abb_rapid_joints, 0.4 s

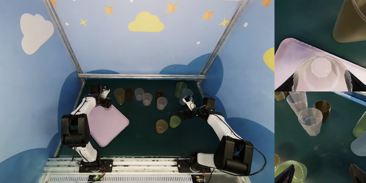R joints -13 77 47 -25 -37 -41, 339 -282 133, 59 48 -65, 63 -77 0, 97. L joints 3 98 69 -32 12 21, 416 297 98, 49 -17 -86, -35 -94 -1, 82. Camera -115 65 879, 64 -1 -77, 0 -100 2
T_ROB_R: MoveAbsJ [-13.4,77.1,47.5,-24.9,-37.2,-40.8], vmax, fine, tool0;
T_ROB_R: g_MoveTo 96.9;
T_ROB_L: MoveAbsJ [3.0,97.8,68.9,-31.7,11.9,20.7], vmax, fine, tool0;
T_ROB_L: g_MoveTo 81.9;

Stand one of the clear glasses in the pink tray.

T_ROB_L: MoveAbsJ [3.1,98.2,67.6,-31.4,11.8,20.7], vmax, fine, tool0;
T_ROB_L: g_MoveTo 69.6;
